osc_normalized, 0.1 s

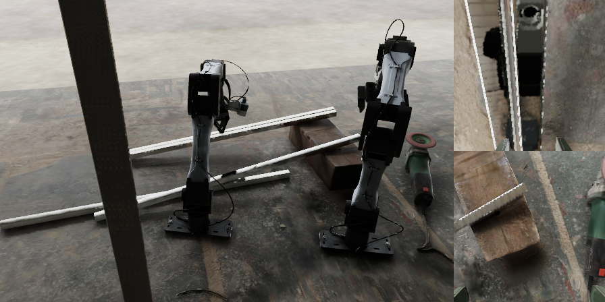R 272 -278 306, 47 -2 -88, -1 -100 2, 92. L 440 234 109, 3 -12 -99, -95 -32 1, 36. Camera -855 15 836, 84 13 -53, 15 -99 0

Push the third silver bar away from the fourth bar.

[0.000, 0.000, 0.000, 0.000, 0.000, 0.000, -1.00, 0.005, 0.000, -0.028, 0.002, -0.005, 0.001, 0.22]
